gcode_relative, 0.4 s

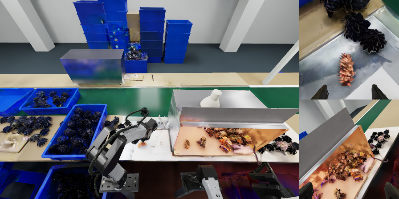R -55 -340 369, 71 -68 -17, -67 -59 -45, 93. L 260 178 73, 42 52 -75, 78 -63 0, 59. Camera -129 73 805, 71 -2 -71, -2 -100 1

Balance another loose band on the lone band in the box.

T2 G91 G1 X2.3 Y3.2 Z-0.7 A-0.5 B0.2 C0.9 S60.4
